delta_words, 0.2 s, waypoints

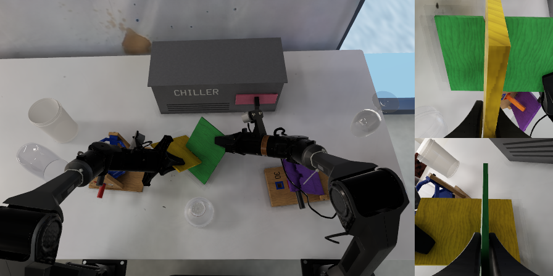R 6 733 354, -87 38 31, 49 71 51, 5. L -111 740 289, 75 64 18, 49 -71 51, 5. Camera 852, -4 90 44, 100 4 0

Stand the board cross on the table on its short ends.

R left 4 away 4 tipaway 0 close 5 L right 4 near 4 tipaway 0 close 5
